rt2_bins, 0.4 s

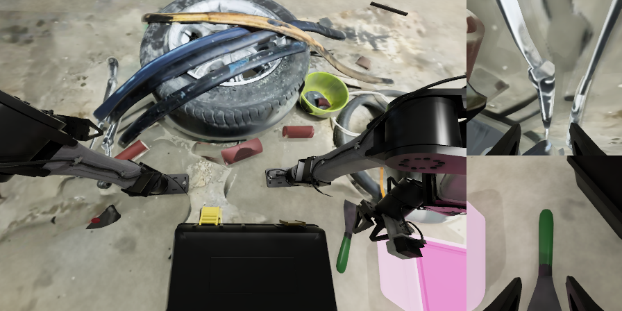R -192 -403 78, -66 30 -69, 48 88 -7, 49. L 184 455 83, 27 -13 -96, 21 98 -8, 54. Camera -77 6 568, 30 -6 -95, -7 -100 4

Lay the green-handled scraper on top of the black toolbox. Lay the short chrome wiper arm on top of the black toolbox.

0 125 129 121 128 129 127 123 128 128 128 128 128 128 107
